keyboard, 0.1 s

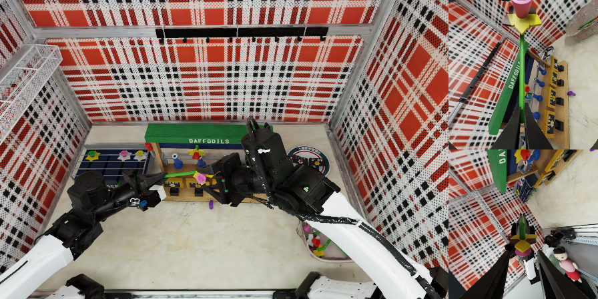R -48 512 335, -81 49 33, 26 80 -55, 44. L -170 588 395, 76 16 63, 26 82 -52, 7. Camera 877, -1 77 64, 100 1 0

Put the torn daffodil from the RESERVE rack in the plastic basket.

R> a1 f1 x1 L> x7
